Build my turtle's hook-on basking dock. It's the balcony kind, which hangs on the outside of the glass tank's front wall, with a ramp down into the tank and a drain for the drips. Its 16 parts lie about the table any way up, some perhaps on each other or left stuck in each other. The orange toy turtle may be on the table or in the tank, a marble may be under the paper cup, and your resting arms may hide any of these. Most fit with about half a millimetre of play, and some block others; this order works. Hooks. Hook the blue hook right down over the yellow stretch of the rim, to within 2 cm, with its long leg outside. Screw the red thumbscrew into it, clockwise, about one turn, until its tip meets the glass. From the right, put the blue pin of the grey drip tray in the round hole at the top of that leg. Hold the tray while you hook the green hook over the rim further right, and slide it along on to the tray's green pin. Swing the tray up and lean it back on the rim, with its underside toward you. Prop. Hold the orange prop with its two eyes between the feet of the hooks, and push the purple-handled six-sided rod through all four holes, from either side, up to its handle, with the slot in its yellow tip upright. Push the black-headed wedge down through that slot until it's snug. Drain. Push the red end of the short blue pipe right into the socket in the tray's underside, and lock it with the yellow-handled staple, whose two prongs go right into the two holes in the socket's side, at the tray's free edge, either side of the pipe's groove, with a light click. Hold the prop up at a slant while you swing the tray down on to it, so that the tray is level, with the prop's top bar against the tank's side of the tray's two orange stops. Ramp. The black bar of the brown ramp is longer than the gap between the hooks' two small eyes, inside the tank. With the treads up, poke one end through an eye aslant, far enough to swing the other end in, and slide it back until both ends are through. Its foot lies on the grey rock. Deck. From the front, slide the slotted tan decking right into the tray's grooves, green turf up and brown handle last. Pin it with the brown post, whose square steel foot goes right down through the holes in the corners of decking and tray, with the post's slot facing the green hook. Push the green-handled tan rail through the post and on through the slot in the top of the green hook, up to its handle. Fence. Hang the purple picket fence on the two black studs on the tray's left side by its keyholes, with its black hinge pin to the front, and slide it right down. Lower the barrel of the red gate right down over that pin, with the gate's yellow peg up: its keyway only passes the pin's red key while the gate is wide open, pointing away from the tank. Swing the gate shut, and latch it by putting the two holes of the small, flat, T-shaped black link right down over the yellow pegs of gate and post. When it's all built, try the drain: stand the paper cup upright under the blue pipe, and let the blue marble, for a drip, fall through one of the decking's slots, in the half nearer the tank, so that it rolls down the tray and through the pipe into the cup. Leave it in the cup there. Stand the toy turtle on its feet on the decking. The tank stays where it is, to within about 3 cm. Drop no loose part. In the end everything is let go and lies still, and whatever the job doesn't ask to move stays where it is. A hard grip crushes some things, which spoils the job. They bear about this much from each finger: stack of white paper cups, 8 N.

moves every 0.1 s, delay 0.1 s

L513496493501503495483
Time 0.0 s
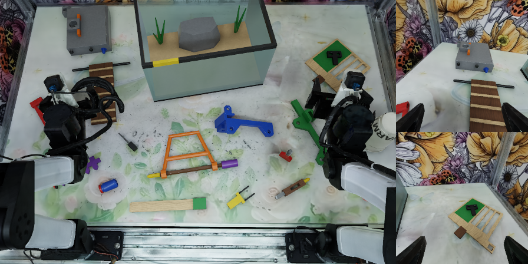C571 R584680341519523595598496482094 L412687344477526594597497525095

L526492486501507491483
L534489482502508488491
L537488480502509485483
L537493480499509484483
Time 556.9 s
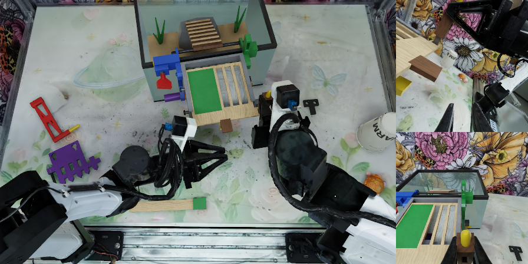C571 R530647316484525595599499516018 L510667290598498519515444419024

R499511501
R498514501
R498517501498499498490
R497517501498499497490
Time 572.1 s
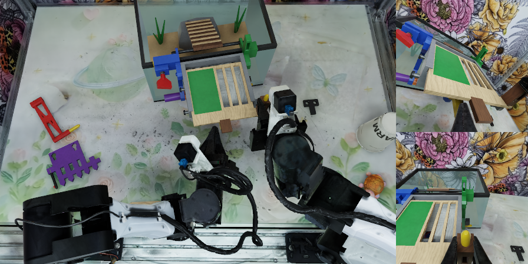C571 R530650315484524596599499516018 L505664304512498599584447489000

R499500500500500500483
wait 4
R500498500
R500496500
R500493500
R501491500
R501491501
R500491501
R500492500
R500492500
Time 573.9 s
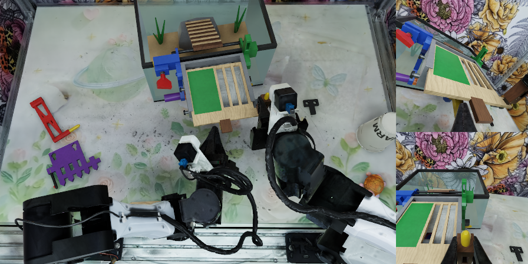C571 R530648315484524596599498516018 L505664304512498599584447489000

hold
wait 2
R501494500
R501490500
R501487500
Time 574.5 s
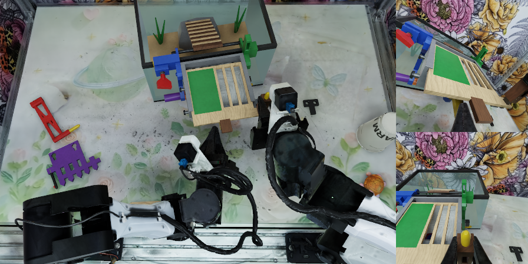C571 R530647315484524596599498516018 L505664304512498599584447489000

R501486500
R501486499
R501486499
R501493499
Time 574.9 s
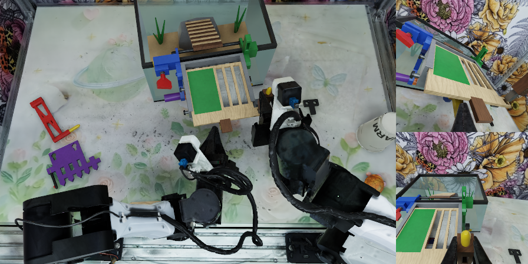C571 R530641315484523596599499516018 L505664304512498599584447489000

hold
R502504499
R501504499
R501503499
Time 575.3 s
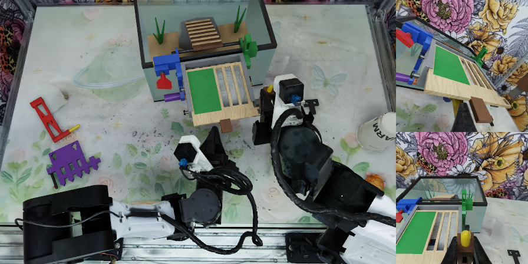C571 R530640315484524596599499516018 L505664304512498599584447489000

R501502500
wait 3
L499499503500499501500
L497498507500499502500
L497498510
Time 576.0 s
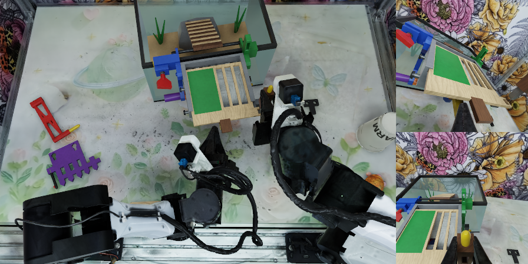C571 R530641315485524596599499516018 L505664305511498599584447490000

L498498510
L501497506
L502497506
L502496507
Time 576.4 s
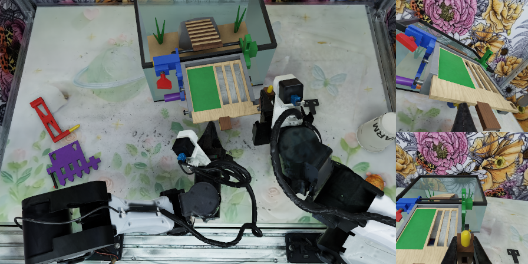C571 R530641315485524596599499516018 L503665307509499600585449492000

L502496506
L502496507
L503495507
L503495507
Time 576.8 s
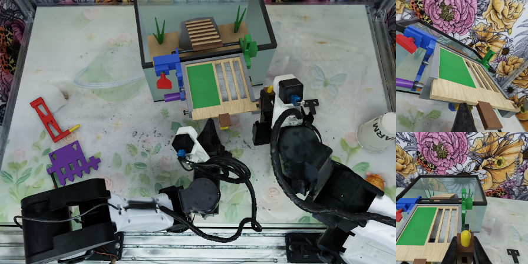C571 R530641315485524596599499516018 L503665309509499600586450491000

L503495505
L502494504
L502494504
L502494504
L502494504
L502494504
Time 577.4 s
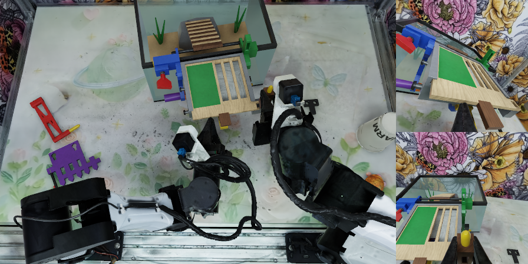C571 R530641315485524596599499516018 L503665309510499600586450491000

L502494504
L502495504
L502495503
L502495503
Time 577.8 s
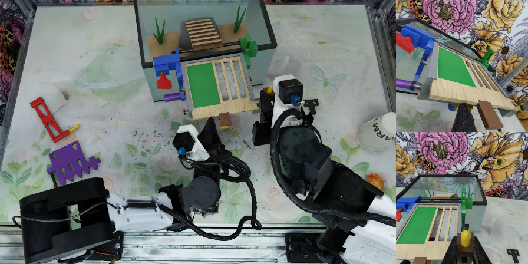C571 R530641315485524596599499516018 L503665310510499599586450491000

L502495503
L501495503
L501495503
L501495503
L502494503
L501495503
L501497502
L500500500500500500500
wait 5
R500500502
R500501505
R499501508
R497501509499499499490
R495502510499498499490
R493501510499496499490
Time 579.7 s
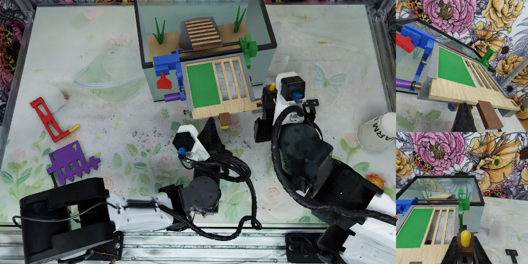C571 R531642317487525596599498514018 L503665310510499599586450491000

R493500507500496500490
R492501504500496501490
R492501502500496501490
R493504502500497500490
